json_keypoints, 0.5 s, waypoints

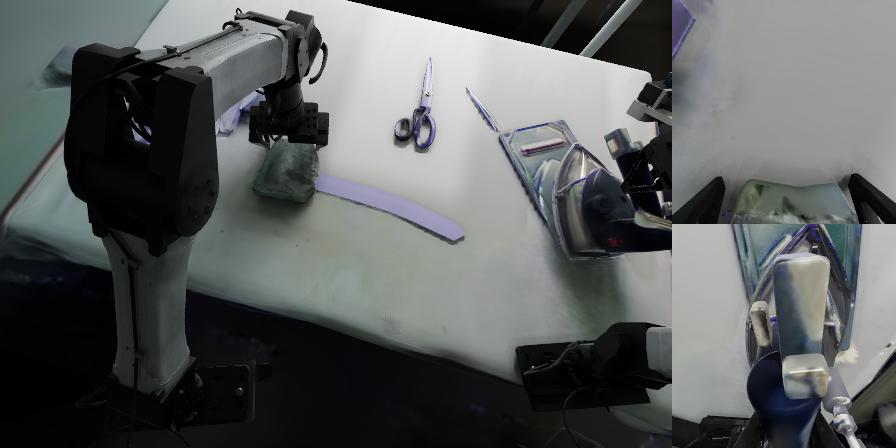R 246 -379 152, 2 2 -100, 8 -100 -1, 32. L 432 139 16, 8 -1 -100, -9 -100 0, 94. Camera 46 99 564, 36 -6 -93, -6 -100 4
{"right": {"points": [243.1, -381.2, 271.6, 243.6, -353.6, 152.0, 247.9, -405.0, 151.3]}, "left": {"points": [421.9, 139.8, 135.4, 426.7, 82.0, 15.8, 436.7, 196.0, 15.8]}}

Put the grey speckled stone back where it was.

{"right": {"points": [281.1, -380.4, 250.9, 289.0, -368.0, 131.4, 291.0, -387.9, 131.1]}, "left": {"points": [406.7, 137.9, 135.4, 411.9, 79.9, 15.8, 422.3, 194.1, 15.9]}}
